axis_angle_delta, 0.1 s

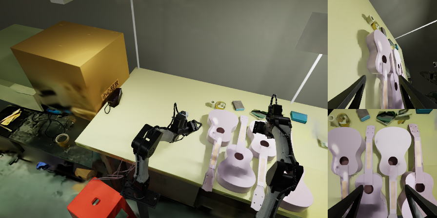R 478 -254 234, 48 -2 -88, -2 -100 0, 88. L 461 117 149, 75 -56 -36, -3 -57 82, 69. Camera -387 12 1136, 66 25 -71, 36 -93 0

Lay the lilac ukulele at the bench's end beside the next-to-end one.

right position: 0.0 0.0 0.0; rotation: -0.38 -0.66 0.64 0.1; gripper: 8.8
left position: -0.3 -0.2 0.1; rotation: 0.55 0.12 -0.83 1.4; gripper: 7.0
